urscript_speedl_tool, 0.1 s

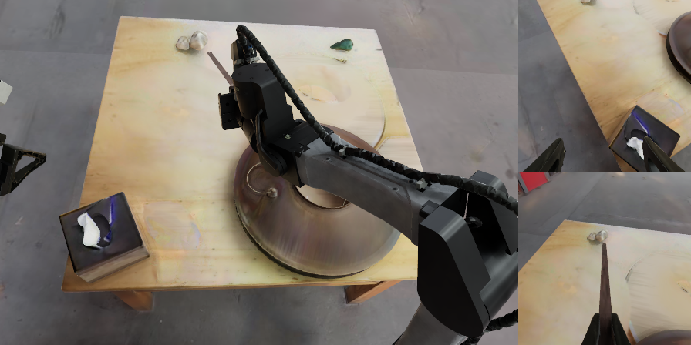R 3 505 475, -26 40 88, 96 0 28, 11. L -307 455 286, 30 71 64, 91 0 -42, 69. Camera 704, 8 86 50, 100 -9 0

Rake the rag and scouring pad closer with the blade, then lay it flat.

speedl(in_tool([0.072, 0.090, 0.095, 0.22, 0.01, -0.10]), a=5) # right
rq_move(255) # right
speedl(in_tool([0.000, 0.000, 0.000, 0.00, 0.00, 0.00]), a=5) # left
rq_move(63) # left
